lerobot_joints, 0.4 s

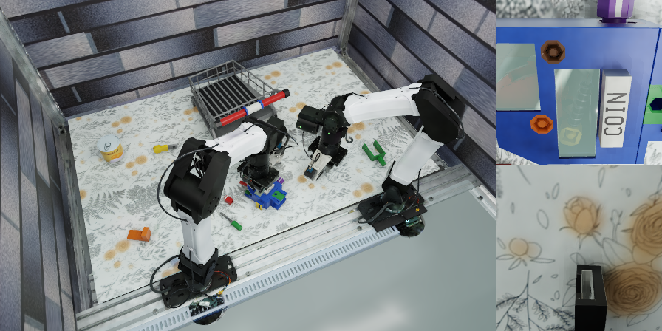R joints 38 85 49 -55 0 -82, 179 -167 40, -2 -1 -100, 86 50 -2, 31. L joints -55 96 68 -62 1 5, 168 64 71, 0 -1 -100, -87 -50 0, 17. Camera -344 303 955, 55 -22 -81, -38 -92 0
{"right_j1.pos": 38.1, "right_j2.pos": 84.7, "right_j3.pos": 49.0, "right_j4.pos": -55.1, "right_j5.pos": 0.4, "right_j6.pos": -82.4, "right_grip.pos": 33, "left_j1.pos": -55.0, "left_j2.pos": 96.0, "left_j3.pos": 68.3, "left_j4.pos": -61.8, "left_j5.pos": 0.6, "left_j6.pos": 5.0, "left_grip.pos": 18}

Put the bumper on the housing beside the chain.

{"right_j1.pos": 38.3, "right_j2.pos": 84.7, "right_j3.pos": 49.0, "right_j4.pos": -53.8, "right_j5.pos": 0.7, "right_j6.pos": -81.7, "right_grip.pos": 34, "left_j1.pos": -55.0, "left_j2.pos": 96.0, "left_j3.pos": 68.3, "left_j4.pos": -61.8, "left_j5.pos": 0.6, "left_j6.pos": 5.0, "left_grip.pos": 18}
